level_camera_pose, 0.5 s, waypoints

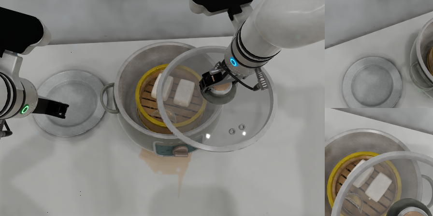R 111 566 331, -7 96 26, 95 -1 31, 48. L -195 551 274, 5 92 40, 96 7 -29, 19. Camera 796, 0 90 44, 100 0 0
R528642333493596526595499531048 L451638318505592540596507471019

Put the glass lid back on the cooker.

R512641340488596525591501542003 L442635313505592540596507472019
